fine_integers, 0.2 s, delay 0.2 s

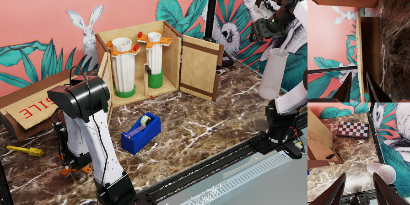R 223 -372 273, 59 -11 -80, -18 -98 0, 63. L 388 328 97, 98 -14 -12, -12 1 -99, 35. Camera -474 480 797, 67 -40 -62, -51 -86 0
22328,-37221,27335,29132,-2677,9774,6272,38826,32811,9695,-12235,14098,-12527,3454

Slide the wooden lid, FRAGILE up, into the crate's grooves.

22338,-37226,27335,29143,-2656,9792,6350,38875,32405,8795,-12189,14260,-12500,3364
